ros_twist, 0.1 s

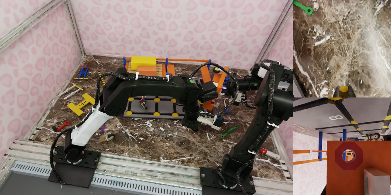R 375 -265 155, 29 82 -49, -95 31 -2, 31. L 170 -180 88, -10 -32 -94, -96 29 0, 10. Camera -278 -32 746, 67 10 -74, 15 -99 0

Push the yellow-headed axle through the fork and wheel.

right_twist: {linear: {x: 0.000, y: 0.000, z: 0.000}, angular: {x: 0.00, y: 0.00, z: 0.00}}
right_gripper: {position: 0.000}
left_twist: {linear: {x: 0.024, y: 0.068, z: 0.098}, angular: {x: -0.28, y: 0.04, z: 0.26}}
left_gripper: {position: 0.000}
